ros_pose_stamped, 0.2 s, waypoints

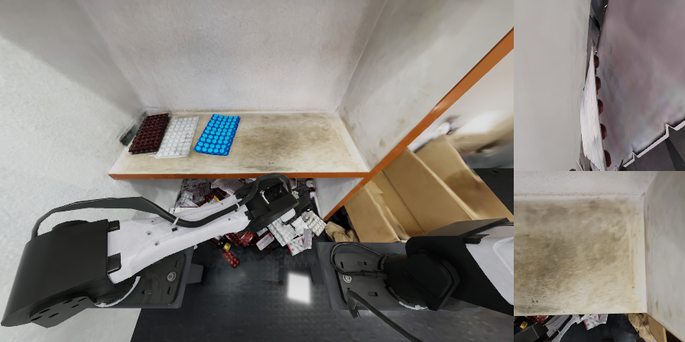R 281 -175 690, 49 -1 -87, 0 -100 1, 43. L 363 -73 34, 89 32 -33, -30 -12 -95, 20. Camera 1 1 688, 58 1 -81, 0 -100 -1
right_pose: {position: {x: 0.2813, y: -0.1751, z: 0.6901}, orientation: {x: 0.967, y: 0.001, z: 0.256, w: 0.007}}
right_gripper: {position: 0.0428}
left_pose: {position: {x: 0.3628, y: -0.0734, z: 0.0342}, orientation: {x: -0.668, y: 0.466, z: -0.336, w: 0.474}}
left_gripper: {position: 0.0201}

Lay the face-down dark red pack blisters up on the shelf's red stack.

right_pose: {position: {x: 0.2813, y: -0.1751, z: 0.6901}, orientation: {x: 0.967, y: 0.000, z: 0.256, w: 0.008}}
right_gripper: {position: 0.0422}
left_pose: {position: {x: 0.3648, y: -0.0811, z: 0.0467}, orientation: {x: -0.664, y: 0.457, z: -0.343, w: 0.482}}
left_gripper: {position: 0.0141}
